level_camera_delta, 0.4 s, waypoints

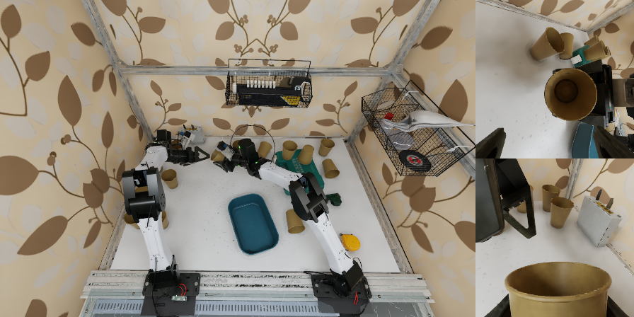R -94 769 627, -84 35 41, 38 -17 91, 64. L -167 741 604, 80 51 33, 60 -71 -36, 94. Camera 883, 0 78 63, 100 0 0

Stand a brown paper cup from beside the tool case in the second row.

R493496495502498501490 L506494493498502494501
